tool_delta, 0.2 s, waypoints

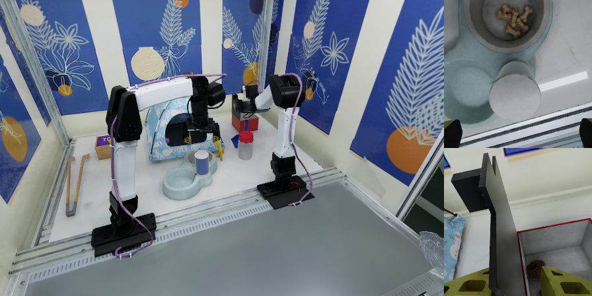R 104 507 1200, -25 37 89, 97 14 21, 24. L -77 469 769, 0 98 21, 100 -1 7, 82. Camera 670, 0 55 84, 100 0 0

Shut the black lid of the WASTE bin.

R508529505503504538498 L501484476502521498501
